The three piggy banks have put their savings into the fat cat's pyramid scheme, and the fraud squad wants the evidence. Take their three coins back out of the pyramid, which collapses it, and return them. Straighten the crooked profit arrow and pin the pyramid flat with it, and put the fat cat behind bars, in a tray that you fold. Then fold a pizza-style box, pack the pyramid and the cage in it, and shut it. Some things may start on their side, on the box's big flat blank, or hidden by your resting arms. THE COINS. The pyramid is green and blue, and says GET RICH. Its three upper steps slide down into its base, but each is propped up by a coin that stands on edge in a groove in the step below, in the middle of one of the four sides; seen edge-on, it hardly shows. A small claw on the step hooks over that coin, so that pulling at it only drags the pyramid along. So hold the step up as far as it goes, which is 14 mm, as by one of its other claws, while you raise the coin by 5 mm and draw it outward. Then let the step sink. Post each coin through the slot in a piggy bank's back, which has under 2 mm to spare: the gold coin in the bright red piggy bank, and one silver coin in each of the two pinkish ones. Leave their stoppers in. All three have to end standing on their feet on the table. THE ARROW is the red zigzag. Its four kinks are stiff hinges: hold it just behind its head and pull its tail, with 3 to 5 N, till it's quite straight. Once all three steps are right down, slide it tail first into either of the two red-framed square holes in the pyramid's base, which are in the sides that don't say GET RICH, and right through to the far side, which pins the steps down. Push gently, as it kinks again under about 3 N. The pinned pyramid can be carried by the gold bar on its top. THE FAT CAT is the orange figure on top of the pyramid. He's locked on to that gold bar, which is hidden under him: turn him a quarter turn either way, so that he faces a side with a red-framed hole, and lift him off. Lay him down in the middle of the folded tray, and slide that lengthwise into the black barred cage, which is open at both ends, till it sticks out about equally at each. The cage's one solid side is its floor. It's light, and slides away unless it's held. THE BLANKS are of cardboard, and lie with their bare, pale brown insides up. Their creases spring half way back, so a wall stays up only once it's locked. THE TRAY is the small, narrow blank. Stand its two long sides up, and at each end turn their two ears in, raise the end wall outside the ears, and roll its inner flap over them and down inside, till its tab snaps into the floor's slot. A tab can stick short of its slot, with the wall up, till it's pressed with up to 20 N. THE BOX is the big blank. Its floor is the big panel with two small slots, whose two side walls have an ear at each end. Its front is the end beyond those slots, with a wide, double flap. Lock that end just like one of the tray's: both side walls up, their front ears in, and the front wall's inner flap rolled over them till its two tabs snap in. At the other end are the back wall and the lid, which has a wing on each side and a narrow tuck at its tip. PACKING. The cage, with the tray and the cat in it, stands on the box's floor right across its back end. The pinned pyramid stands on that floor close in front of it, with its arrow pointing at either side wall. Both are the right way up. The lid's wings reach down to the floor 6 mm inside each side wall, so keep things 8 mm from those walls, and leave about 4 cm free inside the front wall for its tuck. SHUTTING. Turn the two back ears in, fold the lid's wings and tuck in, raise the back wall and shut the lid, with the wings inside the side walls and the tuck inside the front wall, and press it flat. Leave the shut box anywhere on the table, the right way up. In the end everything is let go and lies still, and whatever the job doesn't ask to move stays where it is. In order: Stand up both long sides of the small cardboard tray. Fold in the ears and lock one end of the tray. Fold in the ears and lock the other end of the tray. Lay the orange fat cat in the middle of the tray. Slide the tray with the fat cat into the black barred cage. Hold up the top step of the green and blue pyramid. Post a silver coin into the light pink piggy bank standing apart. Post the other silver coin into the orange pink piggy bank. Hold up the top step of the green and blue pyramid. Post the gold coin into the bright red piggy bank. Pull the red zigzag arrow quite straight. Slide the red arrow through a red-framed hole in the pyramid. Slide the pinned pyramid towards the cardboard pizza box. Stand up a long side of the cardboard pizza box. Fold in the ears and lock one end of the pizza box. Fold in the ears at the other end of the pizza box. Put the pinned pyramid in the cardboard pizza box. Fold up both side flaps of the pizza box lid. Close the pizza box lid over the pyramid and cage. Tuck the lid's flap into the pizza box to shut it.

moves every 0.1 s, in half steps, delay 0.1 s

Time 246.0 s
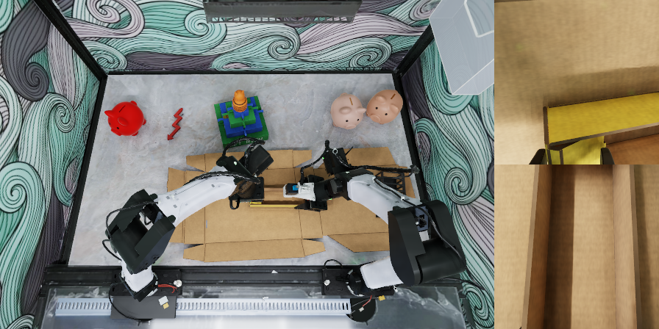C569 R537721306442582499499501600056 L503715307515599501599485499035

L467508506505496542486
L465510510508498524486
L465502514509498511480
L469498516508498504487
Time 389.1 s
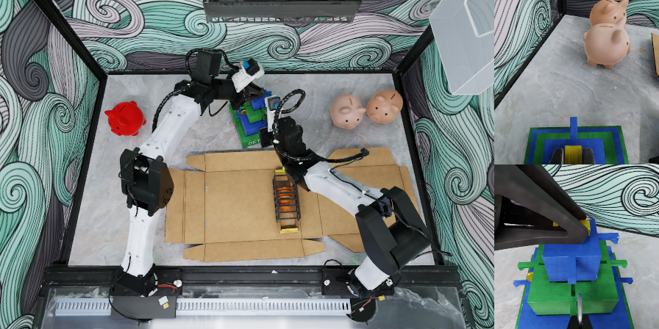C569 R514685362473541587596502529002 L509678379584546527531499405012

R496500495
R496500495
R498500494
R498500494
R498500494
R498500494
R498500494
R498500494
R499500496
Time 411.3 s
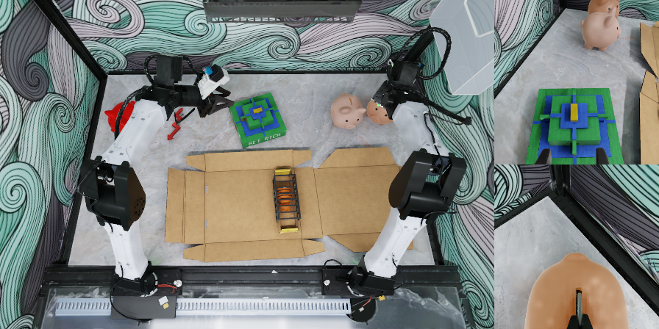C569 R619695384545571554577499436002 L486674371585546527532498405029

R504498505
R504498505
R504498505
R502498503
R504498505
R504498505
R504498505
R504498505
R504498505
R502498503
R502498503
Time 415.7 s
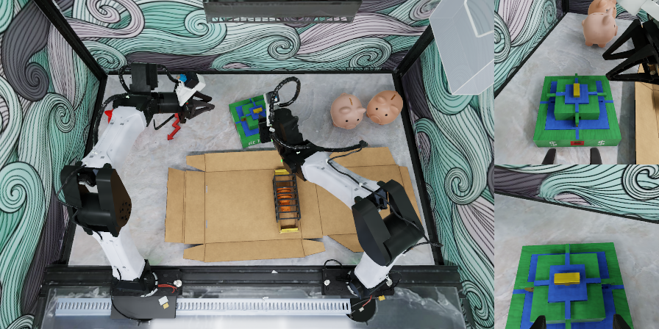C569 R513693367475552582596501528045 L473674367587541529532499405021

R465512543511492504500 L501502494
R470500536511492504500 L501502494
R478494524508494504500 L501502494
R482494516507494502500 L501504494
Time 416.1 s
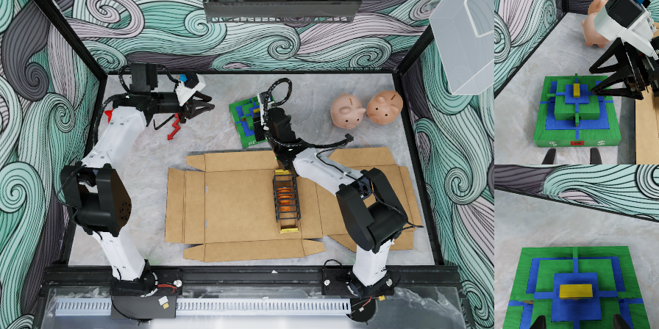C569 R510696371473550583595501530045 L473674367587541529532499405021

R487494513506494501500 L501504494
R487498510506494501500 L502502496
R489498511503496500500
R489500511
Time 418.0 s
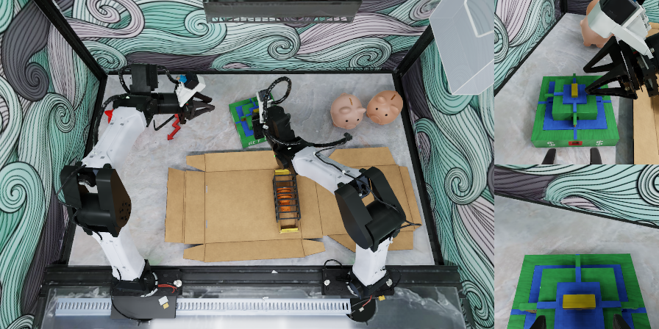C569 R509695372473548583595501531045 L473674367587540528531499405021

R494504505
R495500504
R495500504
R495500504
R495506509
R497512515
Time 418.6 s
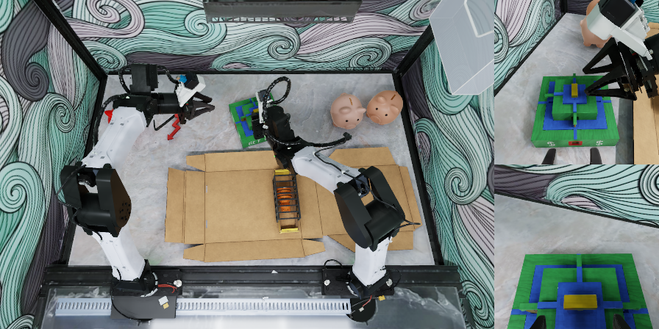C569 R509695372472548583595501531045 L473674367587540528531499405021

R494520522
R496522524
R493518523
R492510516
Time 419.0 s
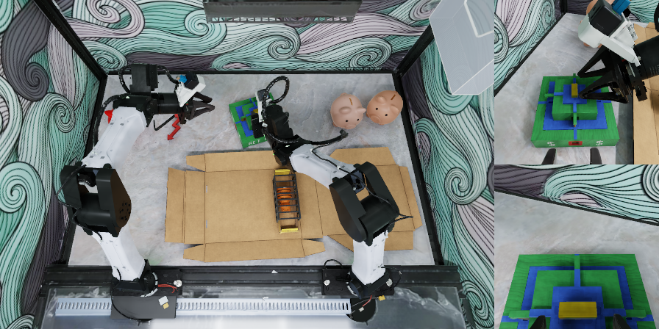C569 R509700375473549583595501531045 L473674367587540528531499405021

R491504515504500502500
R491504515
R489506516
R493506513
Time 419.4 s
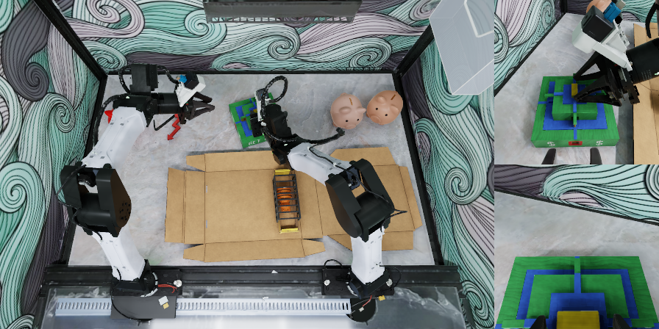C569 R508701377472549583595501531045 L473674367587540528531499405021

R494508512
R496504511
R497502510
R498500507
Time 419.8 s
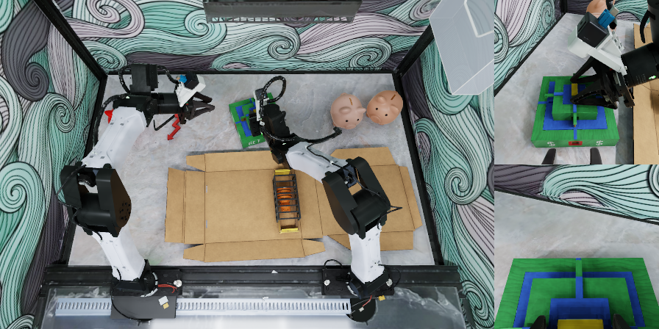C569 R507702378472549583595501531045 L473674367587540528531499405021

R499498506
R498498504
R498498504
R498498504
R498498504
R498498504
R498500504
hold
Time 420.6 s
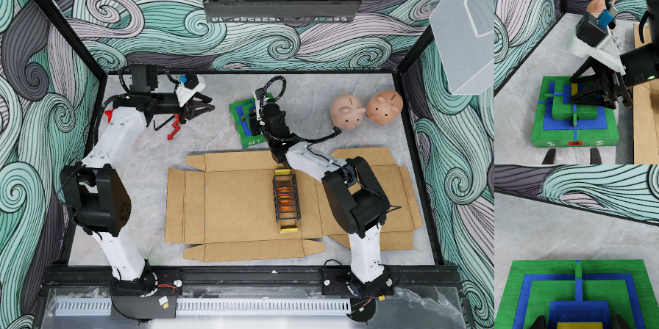C569 R507702379472548583595501531045 L473674367587540528531499405021

hold
hold
R500500500500500500460
R500500500500500500460
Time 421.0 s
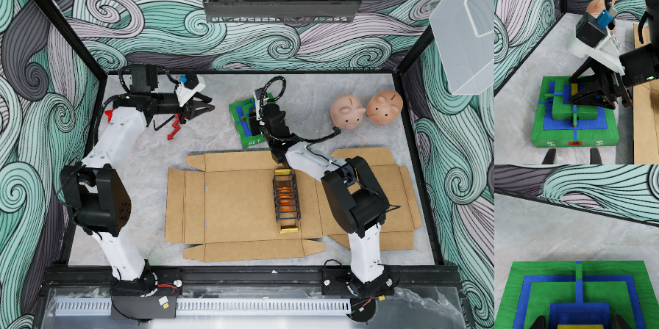C569 R507702379472548583595501531030 L473674367587540528531499405021

R500500500500500500472
R500500500500500500471
R500500500500500500471
R502478496
R504456495
R504436492
R505416491
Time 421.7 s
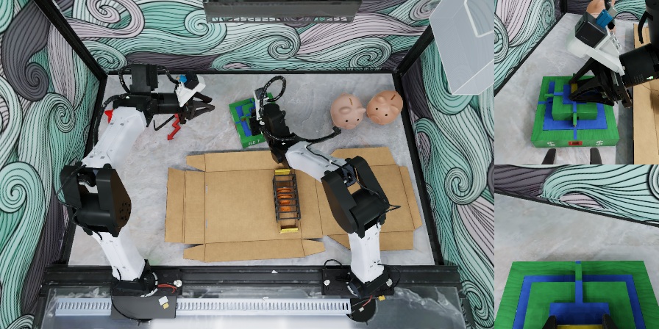C569 R507702379472548583595501531030 L473674367587540528531499405021

R506398488
R507388487
R507388487500502500490 L512524506
R507390487 L524546512496498501500
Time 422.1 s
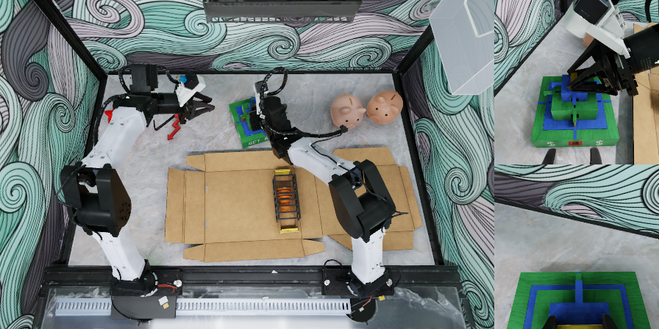C569 R507692379472548583595501531030 L473674367587540528531499405021

R509392485 L541560516497500500500
R509392483 L556568523500500500500
R509394483 L562582530
R511392484 L560596535494494502500
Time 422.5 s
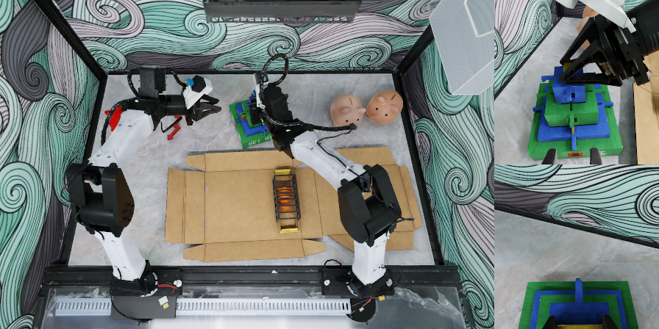C569 R507684379473551582595501531030 L480678367589538527528502404021

R509402485 L548592536492492503500
R509412485507500502490 L540582535492492503500
R509424485507500502490 L529564531494492502500
R509432485507500502490 L519556528494492502500
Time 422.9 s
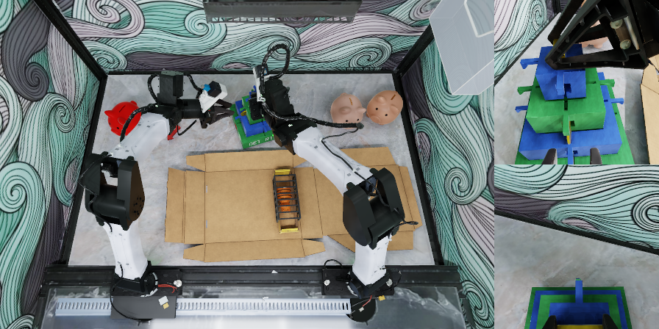C569 R507678379473551582595501531030 L487686369589538526528501404021

R507458487 L511544524495492504500
R507476489506500501490 L506538521495492504500
R505488491 L505538519494494505500
R505496491 L505538516492494503500
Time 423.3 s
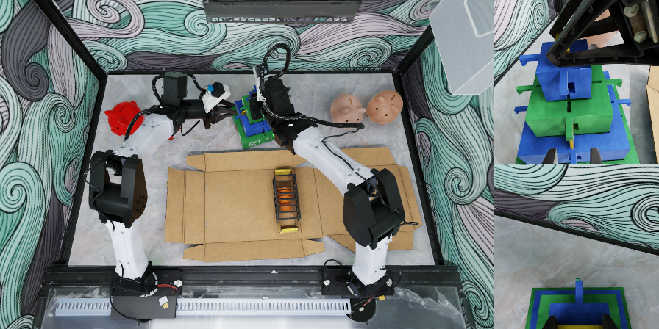C569 R507679379473551582595501531030 L488687370588538527529502404021

R504500492503500500490 L504538515492494503500
R504502495 L504538515492496503500
R504504495 L504538515492496503500
R504504495 L504540515492496503500
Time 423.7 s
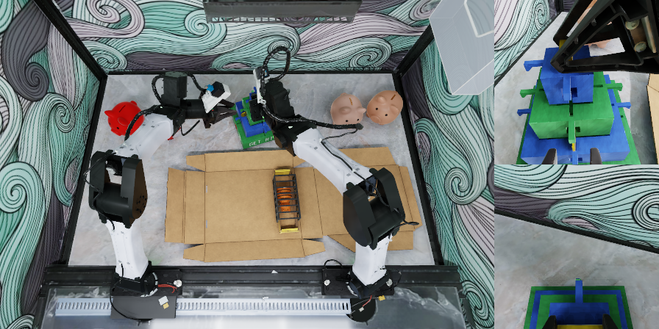C569 R507680379473551582595501531030 L488687371588538527529501404021

R502496496 L504538515492496503500
R500486500504500502490 L504538515492496503500
R498482501 L504538515492496503500
R498478501507500502490 L504538515492496503500
R498478501507500502490 L504538515492496503500
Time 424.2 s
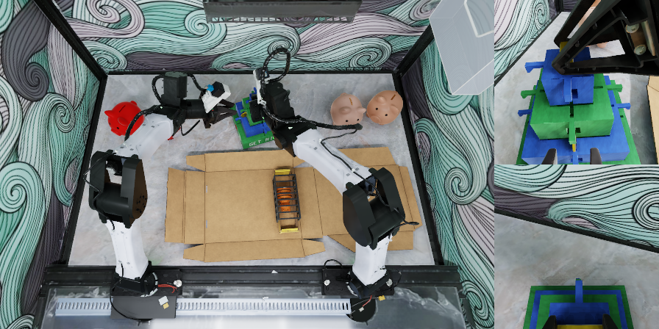C569 R507681378473550582595501531030 L488688371588538527529501404021

R498480501507500502490 L504534512495496504500
R498478501507500502490 L503518508
R498478501507500502490 L502500506
R498478501507500502490 L502492506
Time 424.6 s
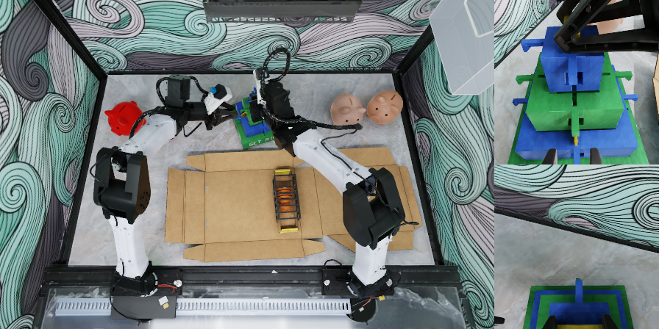C569 R507681378473550582595501531030 L489693372587541527530498405021

R498478501507500502490 L501492504
R498478501507500502490 L501492504
R498480501507500502490 L501492504
R498480501507500502490 L501492504
R498480501 L501492504
R498480501 L501492504
R498480501 L501492504
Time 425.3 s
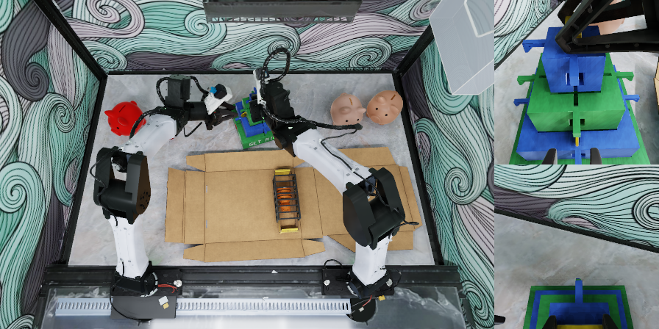C569 R507681379473550582595501531030 L489693372587541527531499405021

R498480501 L500494503
R500482500 L501494502
R500484500 L501496502
R502486499 L500496500
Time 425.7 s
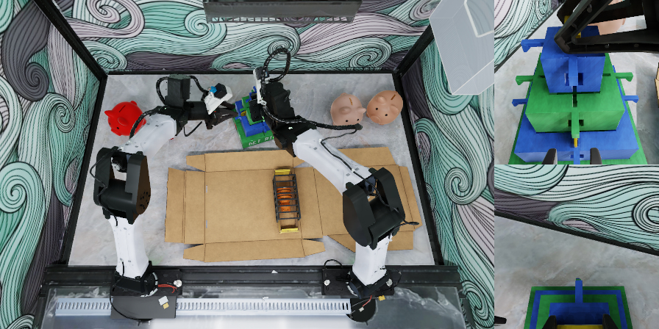C569 R507680379472549583595501531030 L489693372587540528531499405021

R502486499 L500496500
R500488497
R500488497
R500488497
R502488499
R502488499
R502488499
R502488499
R500488497
R502488499
R502488499
R502488499
R502488499
R502488499
R502488499
R502488499
R502490499
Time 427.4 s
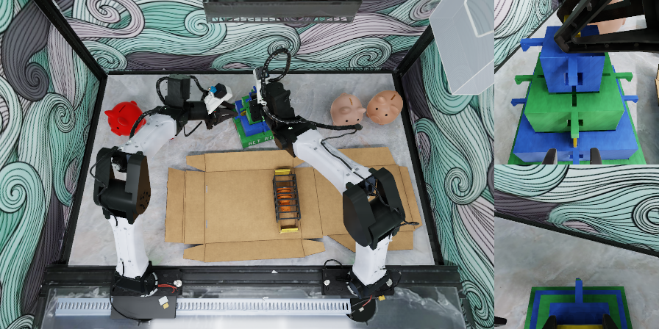C569 R507680379472548583595501531030 L489692372587540528531499405021

R503492500
hold
hold
L506510498497498500500
L510520497
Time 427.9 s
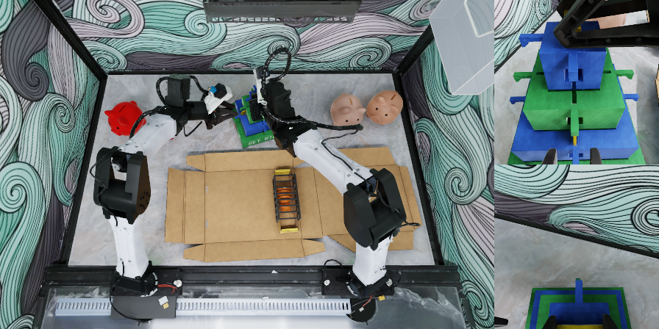C569 R507679379472548583595501531030 L489692372587540528531499405021

L509522495
L510530497
L510536500494498502500
L511538501494498502500
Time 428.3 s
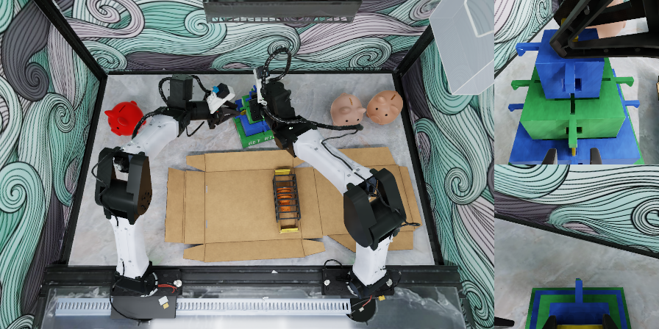C569 R507679379472548583595501531030 L491692373587539529531501405021

L511542501494498502500
L511544504494498502500
L511546507494498502500
L508544507493498501500
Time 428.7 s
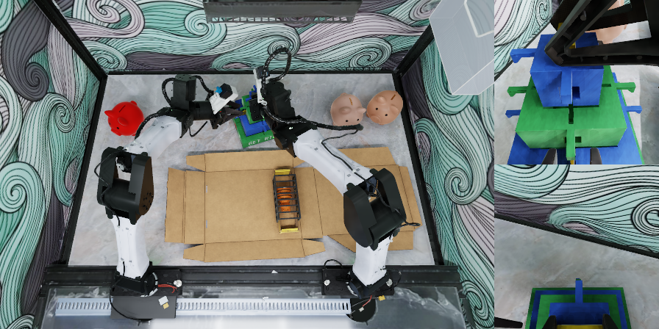C569 R507679379472548583595501531030 L493692373587539529531502405020

L508538507494498502500
L505534506
L502528506
L502528506
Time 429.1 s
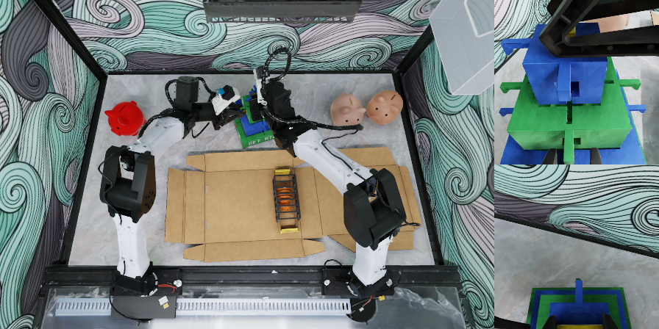C569 R507679379472548583595501531030 L494695373587539529532501405020

L499528506
L501528504
L501526504
L501528504
L501526504
L501528504
L501528504
L500528503
L500528503
L500528503
L500528503
L500528503
L500528503
L500526503
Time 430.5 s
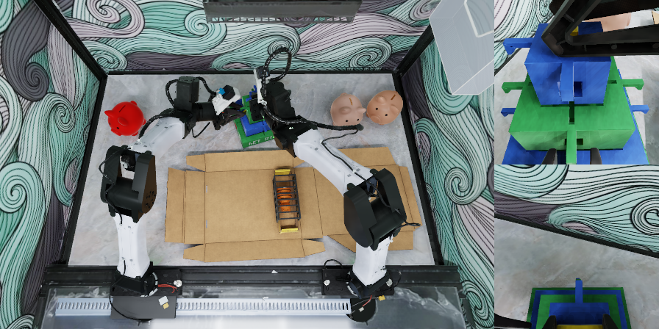C569 R507679379473548583595501531030 L494696373587540529532501405020

L500516503
hold
L500496503
L501494502
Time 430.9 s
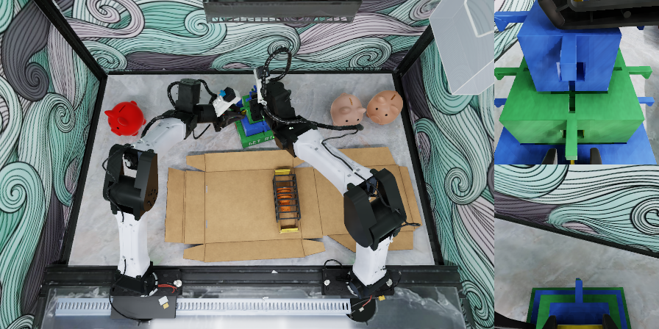C569 R507679379473548583595501531030 L494699374587541529532499405020

L500496500
hold
hold
L500498500500500500480
L500498500500500500480
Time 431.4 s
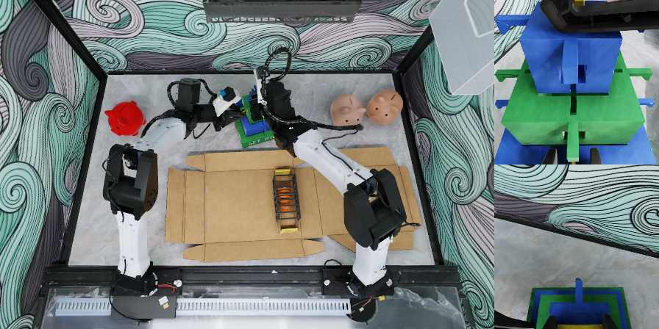C569 R507679379473548583595501531030 L494698374587541529532499405014

L500498500500500500493
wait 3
L495486496
L492474493
L491466492
L490456490500502497499
L474460480
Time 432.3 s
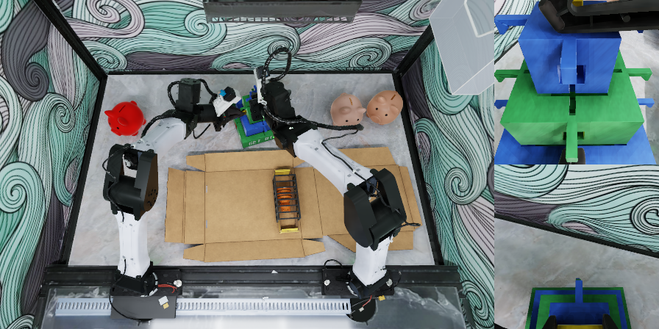C569 R507679379473548583595501531030 L494698373587541529532499405001

L463464473499506496499
L464466470499506496499
L461468467500508497499
L464472467500508497499
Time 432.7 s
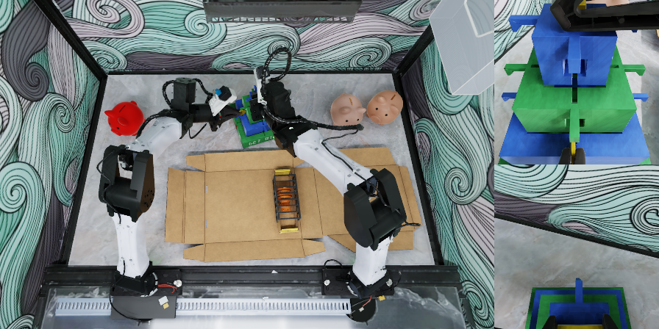C569 R507679379473548583595501531030 L491697373587541529532497405001

L469472466502508496499
L475472471503506498499
L484476479505504496499
L495480486506504498499
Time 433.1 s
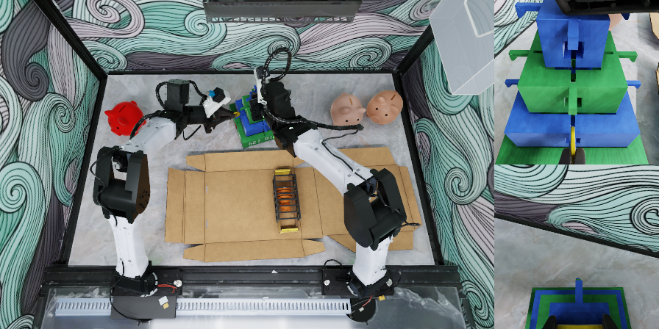C569 R507679379473548583595501531030 L487697371587541528532496405001

L498484491506504498499
L499486496506502498499
L502488499507502499499
L500488497
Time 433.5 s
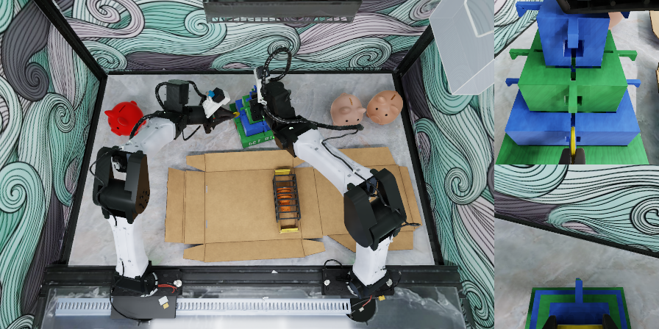C569 R507679379473548583595501531030 L487697371587541528532497405001

L498490497
L496490498
L496490498
L496490498
L498490497
L498490497
L498490497
L498490497
L498490497
L498490497
L498490497
L498492497
L499492496
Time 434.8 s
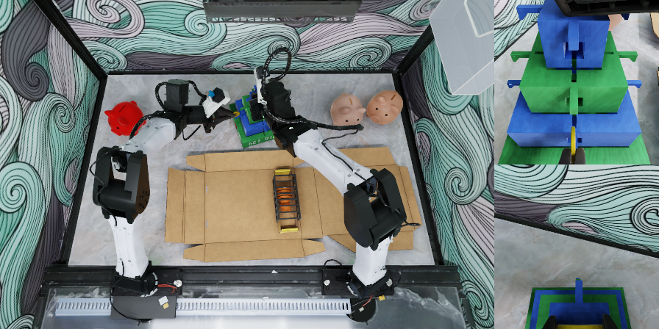C569 R507679379473548583595501531030 L487697371587541528532498405001

L499492496
L499492496
L499492496
L501492494
L501492494
L501492494
L499492496
L499492496
L499492496
L499492496
L499492496
L482472484499502498499
L465450471499504496499
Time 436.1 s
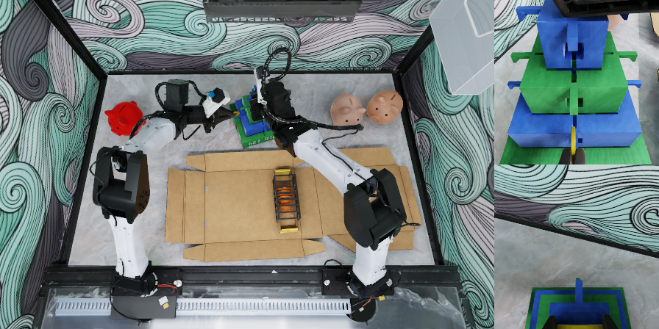C569 R507679379473548583595501531030 L487696371587541528532499405001

L466450473
L452444477499500498499
L444448480496498501499
L434454478491496502499
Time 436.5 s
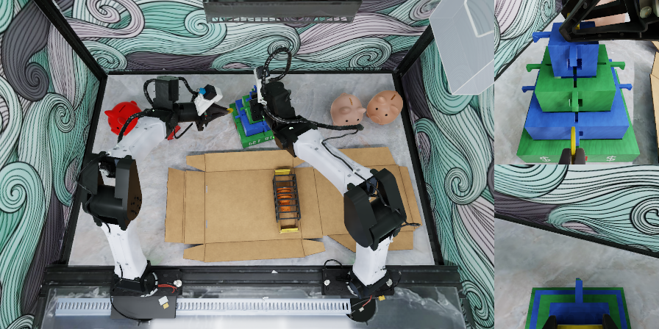C569 R507679379473548583595501531030 L480687369586540531533502406001

R500512497499500498490 L421462483488490507499
R500526497 L414470491487486513499
R502538496496500498490 L411476496485482517499
R505540496 L435484498488486514499
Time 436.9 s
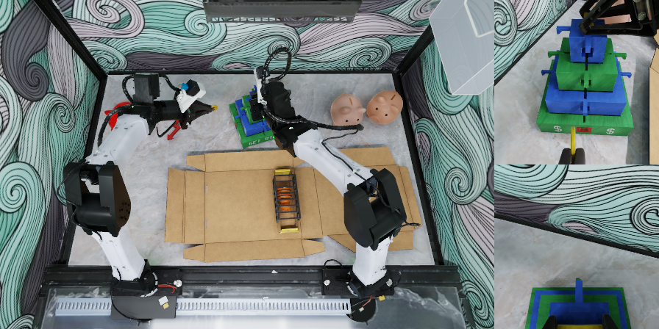C569 R507679379473548583595501531030 L467682369582545535539499408001

R504558495 L432484494487484515499
R504576495 L425484492487484515499
R502590493493500498490 L414478494485480517499
R504604495493500498490 L402478495485478517499
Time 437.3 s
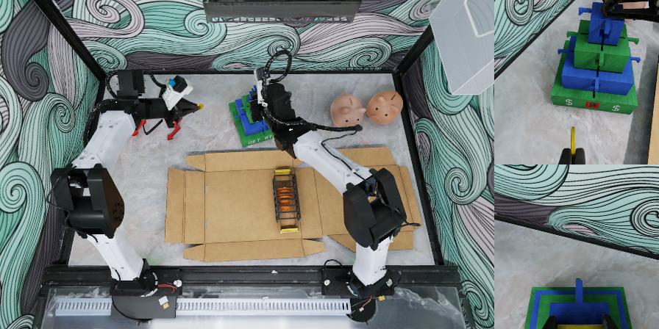C569 R507680379472546584595501531030 L456681369576552539547497412001

R502616496492500496490 L402482495484478518499
R500622497489500496490 L410488492481480518499
R500634497488500494490 L410496492479480516499
R502642493486502495490 L409506490477480516499
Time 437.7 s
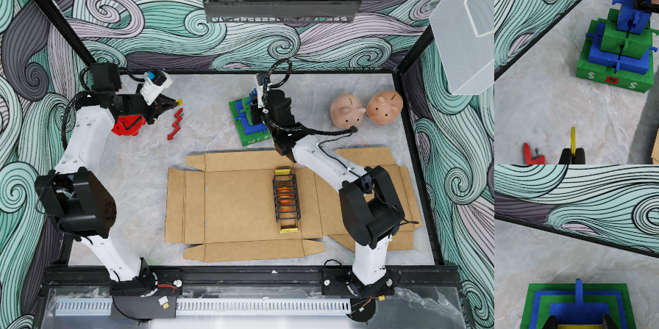C569 R507685379472544585595501531030 L441677370567560545557498418001

R504642492486502495490 L410516492474480515499
R504642492486502495490 L408520493474478515499
R505640491486502495490 L407528494473478514499
R507640489486502495490 L409534490470478513499
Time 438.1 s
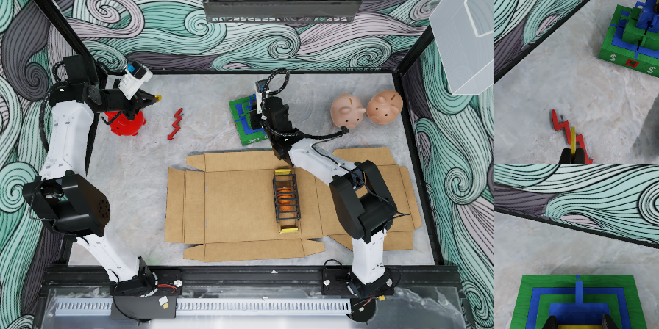C569 R507694380472543586595501531030 L427673371556566549566500425001

R507644487486500495490 L405534493470478513499
R506646485484500495490 L404532491471478515499
R508646484484500495490 L409530490473478514499
R508638481484500495490 L409534487473478514499
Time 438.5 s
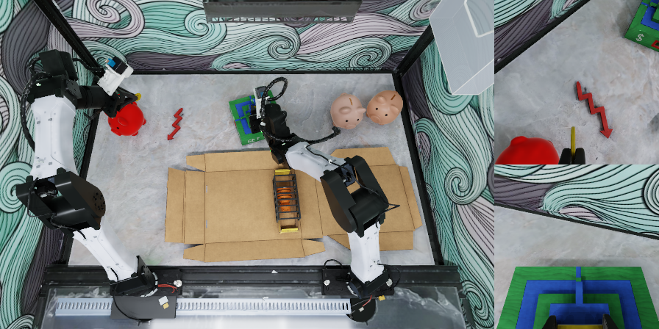C569 R507702381472542586595501531030 L412672371545573551574501433001

R510634480484500495490 L406536487471478512499
R510630480484500495490 L406536487471478512499
R508626478482500494490 L411550490470478511499
R510624477481500495490 L421564490470480511499
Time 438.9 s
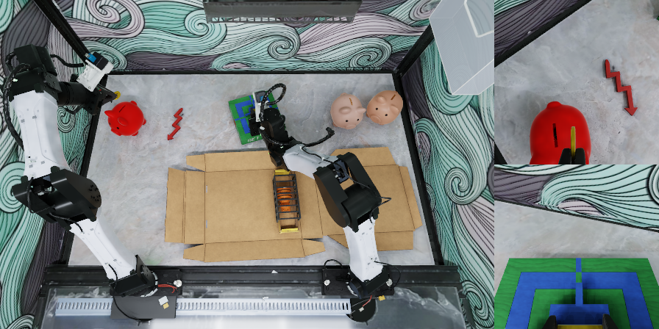C569 R506707382472541587595501530030 L397671372533579552581504442001

R512614476479500493490 L454580493474486505499
R512606476479500493490 L481590495477490500499
R512602476479500493490 L496582498480494498499
R512600476481500495490 L500564503488496497499
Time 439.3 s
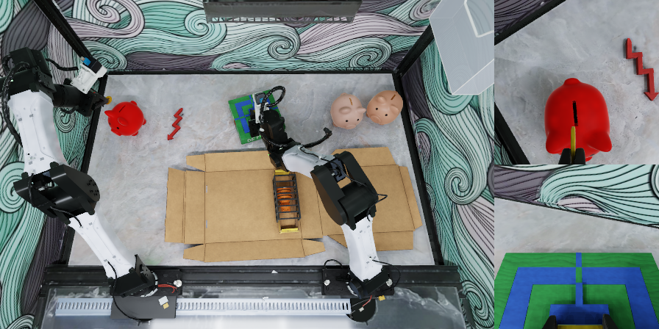C569 R506708382472541587595501530030 L392679372529584547584502445001

R510598477481500495504 L498536507494496499499
R510598477481500495500 L498534504493496498499
R510600477479500493518 L499528498490496497499
R510600477479500493518 L500524497492496496499
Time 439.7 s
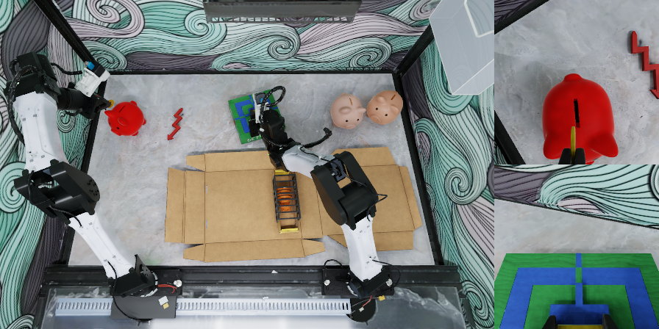C569 R506707383472538588595501530035 L391682373528584546584502446001

R514588466477500490512 L500524497492496496499
R522586453470500488500 L500524497492496496499
R526568439466500486500 L502524496490496497499
R529544429466500486500 L502526496490496497499
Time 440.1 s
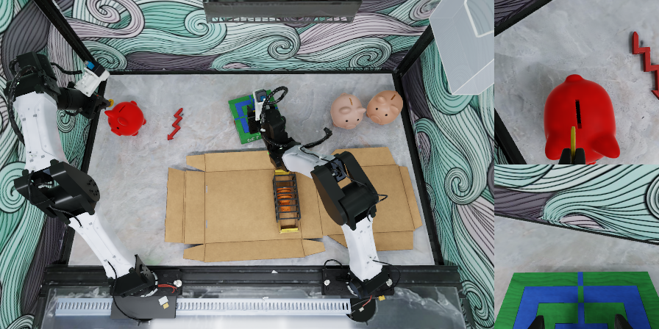C569 R506702383470533590595503530047 L391682373527584547584503446001

R527534428465500484500 L502526496490496497499
R527540423464500483500 L502526496489496496499
R529562417458500479500 L504524495491496495499
R532584417454500477500 L504524495491496495499
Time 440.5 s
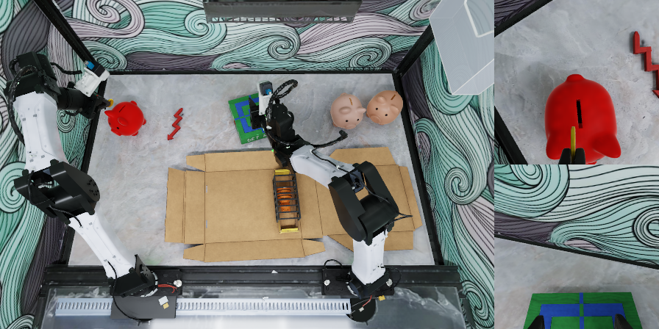C569 R507683378469527591595505531047 L391682373527584547584503446001

R535590412453500476500 L504524495491496495499
R537592411456502476500 L504526495491496495499
R535598412456502476500 L504526495491496495499
R529608427456502476500 L504524495492496496499
